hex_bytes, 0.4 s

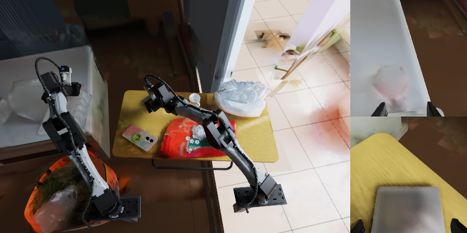R -145 934 660, -53 64 56, 73 0 69, 93. L -544 863 708, 1 62 79, 100 2 -3, 44. Camera 968, -2 86 51, 100 2 0

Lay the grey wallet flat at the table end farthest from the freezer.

80D7FA7F780080080000077779E75780C8127E3862
